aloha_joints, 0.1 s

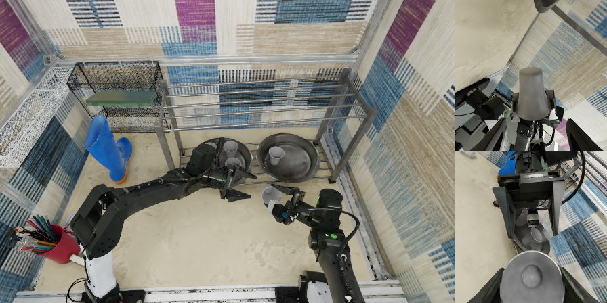R joints -9 45 20 5 -57 -64, 259 -203 198, 64 74 -21, 62 -33 71, 61. L joints -42 111 78 6 51 -105, 294 -137 200, -11 -95 -28, 58 -29 76, 65. Camera -111 -64 885, 63 0 -78, -2 -100 -1
[-0.740, 1.936, 1.362, 0.102, 0.883, -1.830, 0.70, -0.161, 0.793, 0.357, 0.079, -0.988, -1.120, 0.66]

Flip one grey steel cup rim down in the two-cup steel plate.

[-0.749, 1.981, 1.431, 0.041, 0.932, -1.859, 0.69, -0.161, 0.784, 0.346, 0.089, -0.996, -1.123, 0.58]
